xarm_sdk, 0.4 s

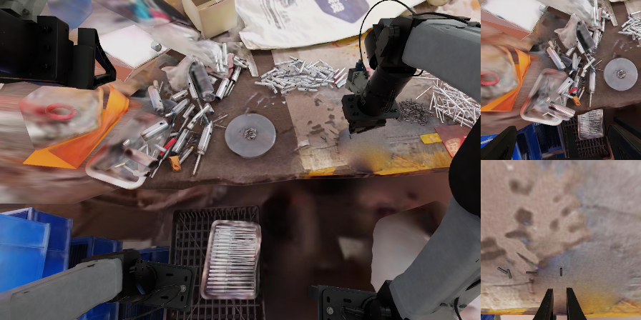R 384 -204 40, -3 0 -100, 19 -98 0, 14. L 276 274 301, 48 0 -88, -1 -100 -1, 92. Camera 53 1 545, 40 10 -91, 12 -99 -6
right.set_servo_cartesian([384.0, -203.9, 39.7, -179.9, 1.6, 10.7])
right.set_gripper_position(132)
left.set_servo_cartesian([276.4, 274.5, 300.8, -179.7, -28.5, -0.7])
left.set_gripper_position(850)

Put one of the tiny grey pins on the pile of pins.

right.set_servo_cartesian([384.2, -206.3, 18.2, -179.9, 1.1, 10.4])
right.set_gripper_position(130)
left.set_servo_cartesian([276.4, 274.5, 301.1, -179.6, -28.5, -0.8])
